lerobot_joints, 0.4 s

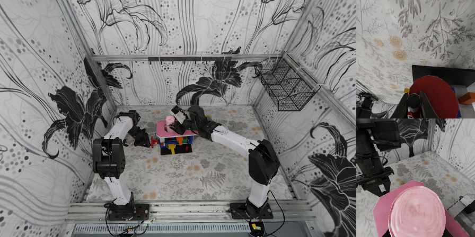R joints 39 107 85 -5 -23 -6, 384 93 237, 40 82 -42, 89 -46 -6, 40. L joints 0 107 84 -73 25 -94, 327 238 110, -7 -40 -92, 99 6 -10, 14. Camera -129 58 895, 64 0 -77, -1 -100 -1
{"right_j1.pos": 39.1, "right_j2.pos": 107.3, "right_j3.pos": 85.3, "right_j4.pos": -5.3, "right_j5.pos": -22.6, "right_j6.pos": -6.5, "right_grip.pos": 42, "left_j1.pos": -0.4, "left_j2.pos": 106.9, "left_j3.pos": 83.9, "left_j4.pos": -72.6, "left_j5.pos": 25.0, "left_j6.pos": -94.1, "left_grip.pos": 15}

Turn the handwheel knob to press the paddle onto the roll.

{"right_j1.pos": 39.3, "right_j2.pos": 107.5, "right_j3.pos": 85.5, "right_j4.pos": -5.3, "right_j5.pos": -22.5, "right_j6.pos": -6.4, "right_grip.pos": 0, "left_j1.pos": -0.2, "left_j2.pos": 105.0, "left_j3.pos": 79.1, "left_j4.pos": -70.5, "left_j5.pos": 24.6, "left_j6.pos": -93.9, "left_grip.pos": 0}
